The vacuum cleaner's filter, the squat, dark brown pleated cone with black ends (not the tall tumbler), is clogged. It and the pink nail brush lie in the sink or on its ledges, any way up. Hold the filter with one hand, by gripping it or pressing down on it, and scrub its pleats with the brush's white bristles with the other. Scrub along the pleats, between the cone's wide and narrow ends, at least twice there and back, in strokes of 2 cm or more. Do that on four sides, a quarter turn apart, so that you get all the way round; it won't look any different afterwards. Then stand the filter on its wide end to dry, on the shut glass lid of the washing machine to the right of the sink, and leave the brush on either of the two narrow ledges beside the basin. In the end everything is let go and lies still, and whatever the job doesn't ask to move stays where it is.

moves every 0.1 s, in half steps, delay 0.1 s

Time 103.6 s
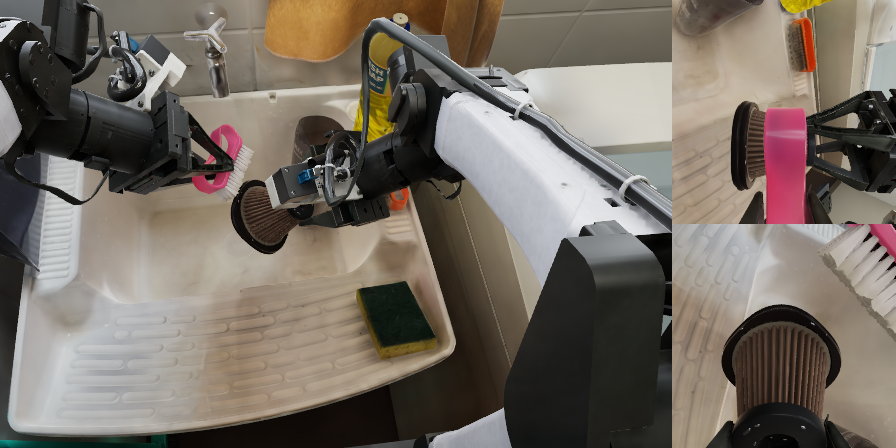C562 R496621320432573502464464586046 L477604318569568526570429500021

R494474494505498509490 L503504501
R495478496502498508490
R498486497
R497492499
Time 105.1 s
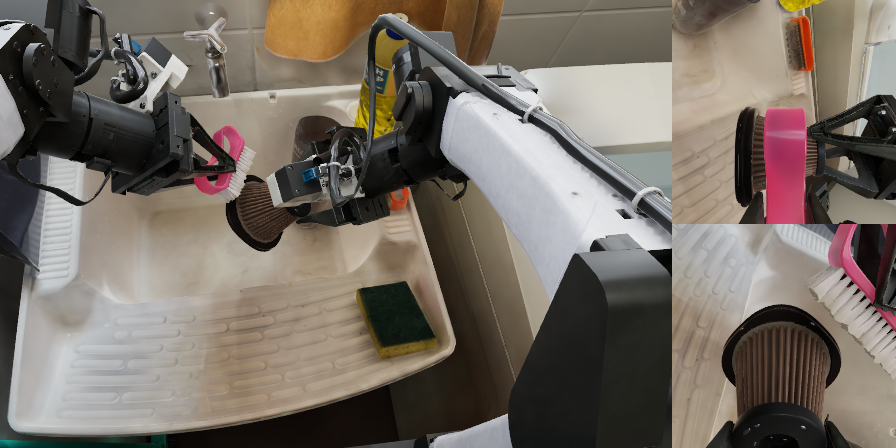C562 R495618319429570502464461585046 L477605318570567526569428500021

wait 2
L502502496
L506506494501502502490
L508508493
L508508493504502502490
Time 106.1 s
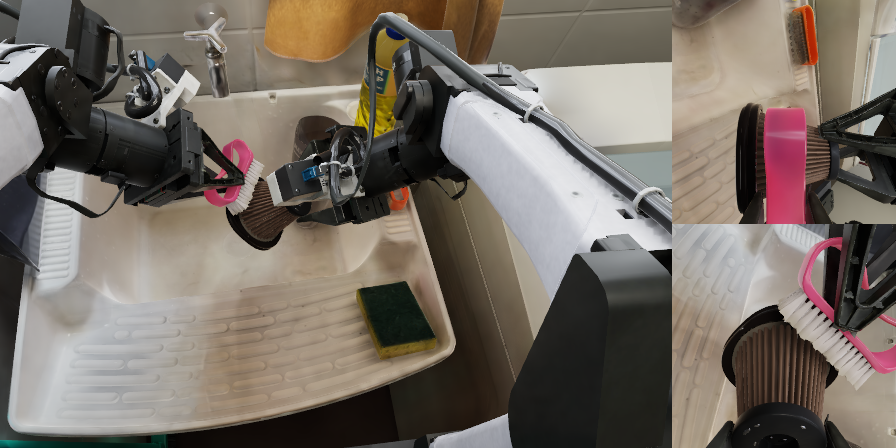C562 R495618319429570502464461585046 L480610317570567524569428499021

L505494493
L505494493
L507498492
R496498498 L508500491
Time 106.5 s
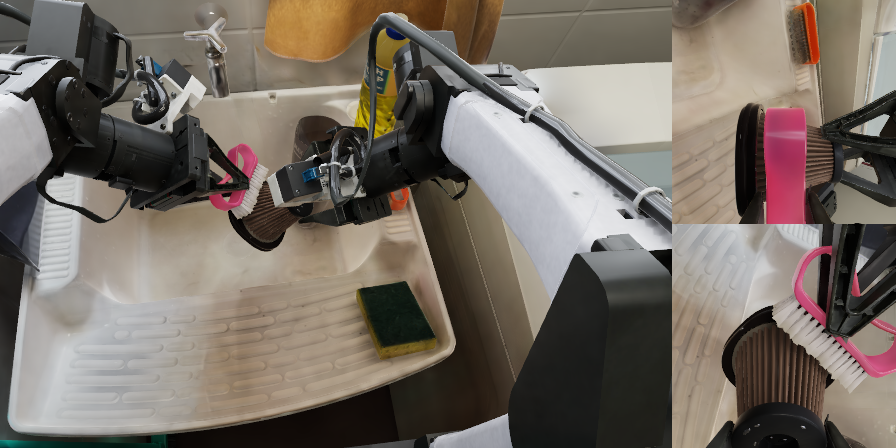C562 R496618319430571503464461585046 L481611317570567524570428498021

R500500500500500500490 L500500500500500500490
R500500500 L500500500
hold
hold
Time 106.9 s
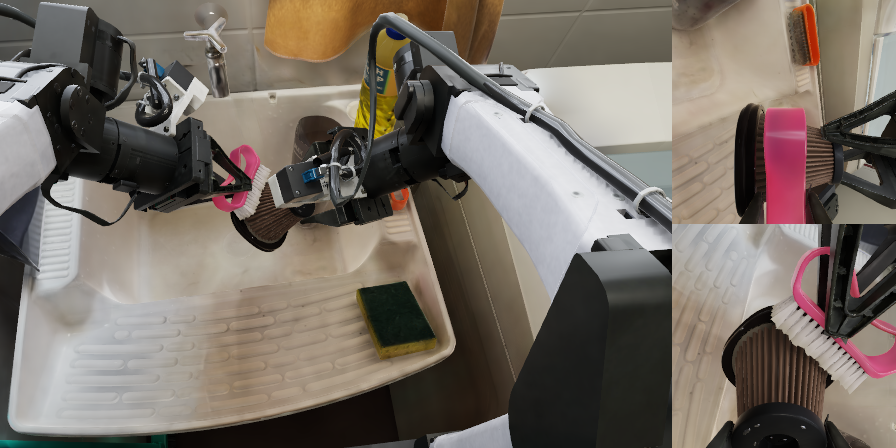C562 R497619319431572503464462585046 L482611317570567525570428497021

L515490498
L530482497
L544472496
R495498498 L548464496
R490494499 L536466495
R489494497500498504490 L525470495
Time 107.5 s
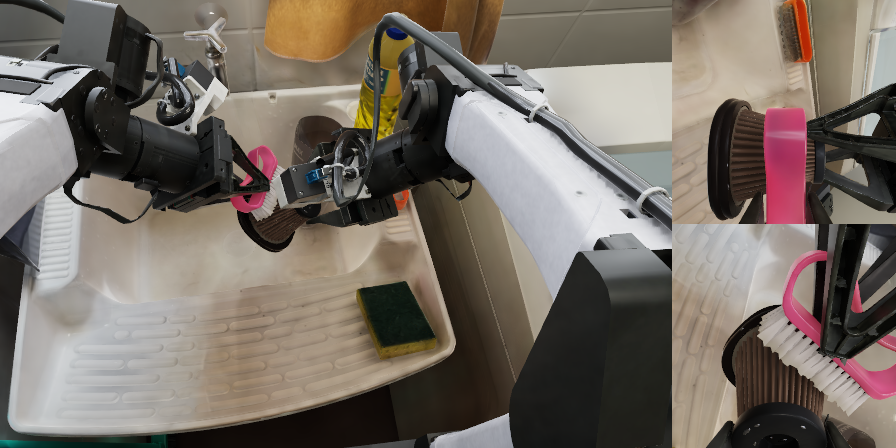C562 R498620320432573504464463585046 L488609316570568523570428498021

R490494499 L487500498
R490494499 L457526501
R492494498 L439538502
R495496498 L428552502
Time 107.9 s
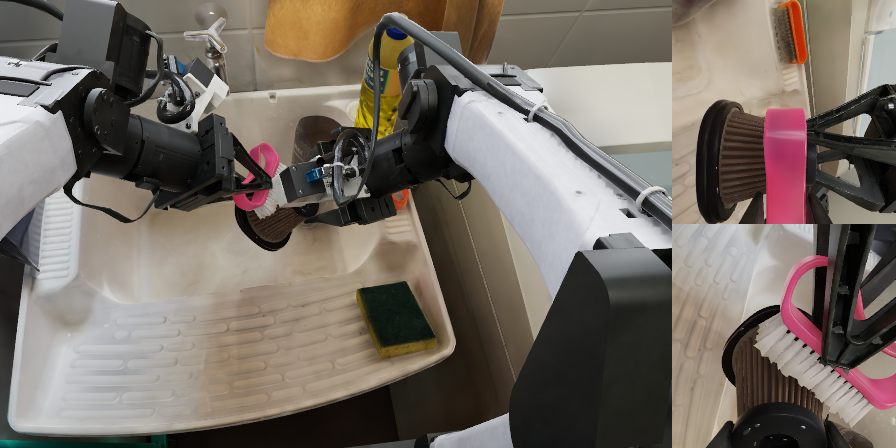C562 R497619319430571503464462585046 L483611317571566526568427498021

L447544500
L467532494500504504490
R504502502 L507498489500504504490
R504500502 L537476488497500506490
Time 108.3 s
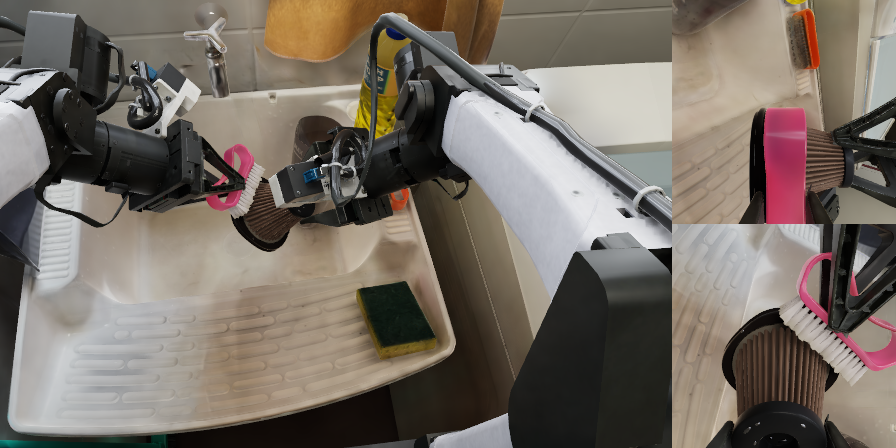C562 R496619319430572502464462585046 L480613318572565525568427496021

R504500502 L553462488497498506490
L568448487
R498496501 L548456491
R497494502 L528468496
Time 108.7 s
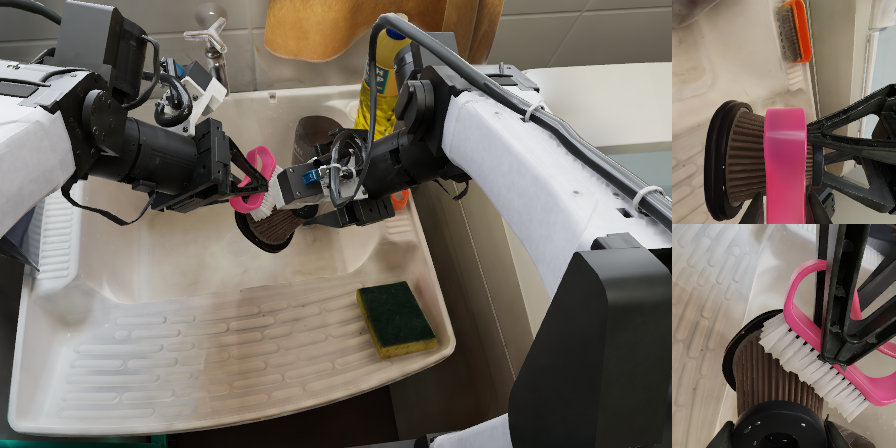C562 R497619319432573503464463585046 L488609316570567524570428496021

R498494501 L485502502
R498496501 L458526503
R498496501 L439540502
L426552503
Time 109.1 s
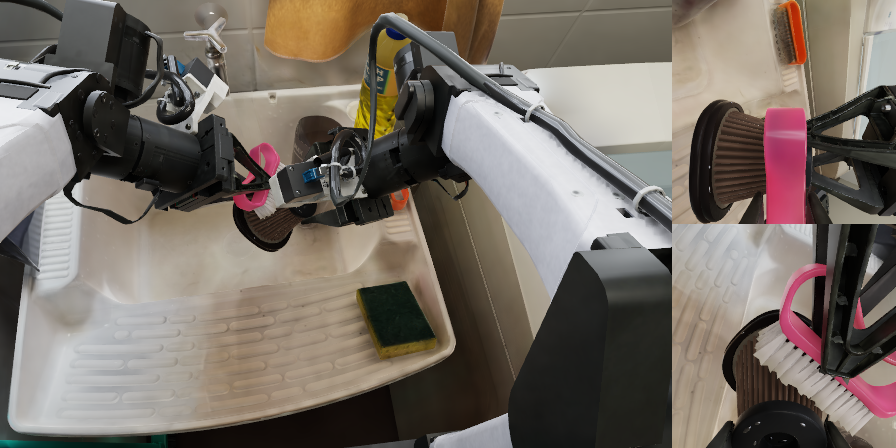C562 R496619319430571503464462585046 L484610317571566526568427498021

L447542500
R504502500 L469528494500506504490
R505502502 L510496490498504505490
R505502502 L536472491498500505490
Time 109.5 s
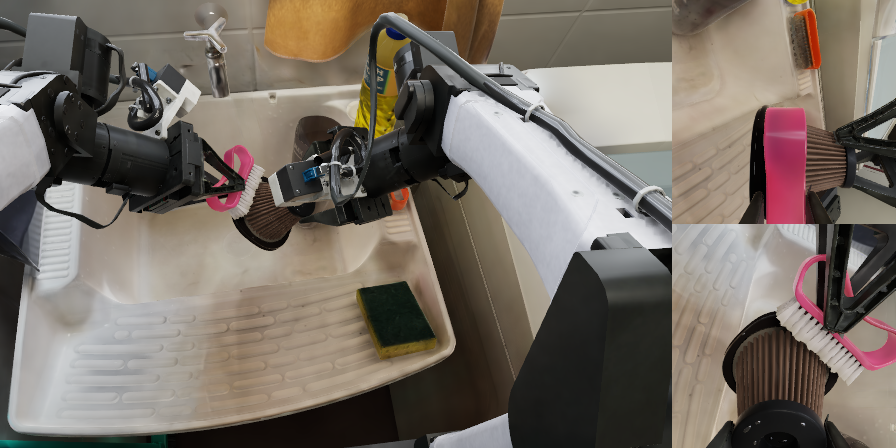C562 R496619319430571503464462585046 L479613318572565526568427495021

R505502502 L554458490497498506490
L568444489
R498496501 L548452491
R496496500 L527466494
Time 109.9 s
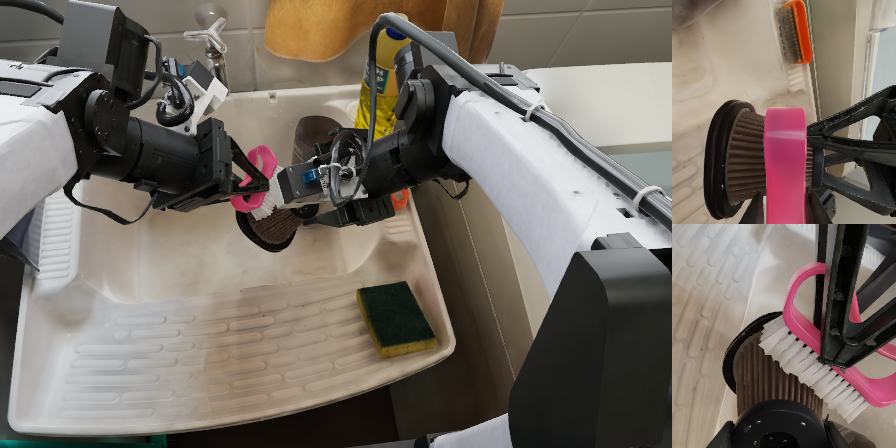C562 R497619319432573503464463586046 L488609317570567524570429496021

R496496500 L485500497
R497496499 L456526500
R497496499 L438538500
L428550502
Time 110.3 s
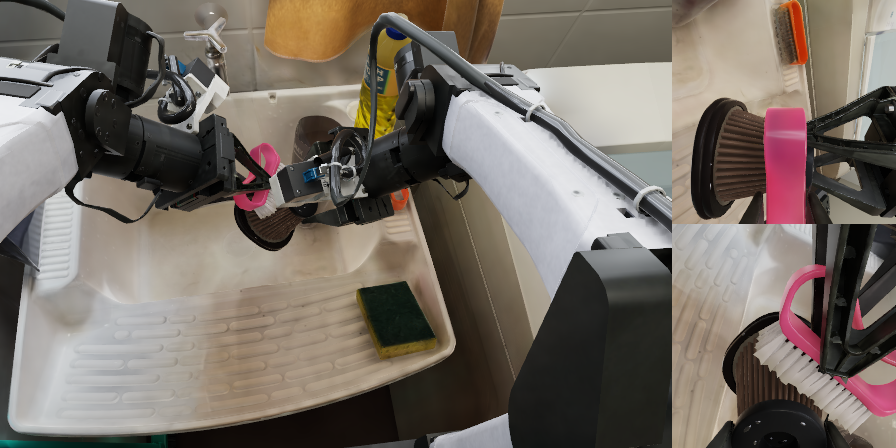C562 R496619319430571503464462585046 L484610317570566526569428499021

L449538499
R504504500 L469526494501506502490
R504504500499502498490 L489492488513494502490
R504504500 L497468486523480501490
